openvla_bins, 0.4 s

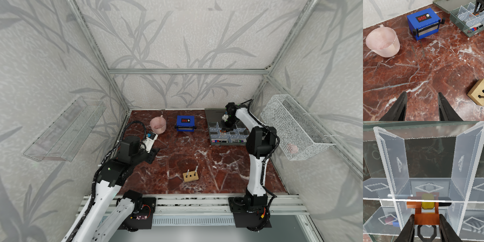R 328 77 882, -7 61 79, 100 7 3, 29. L -142 145 624, 40 -11 91, 86 39 -33, 39. Camera 798, -1 -63 -77

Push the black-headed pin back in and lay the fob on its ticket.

128 133 136 128 129 127 0 128 128 128 128 128 128 111
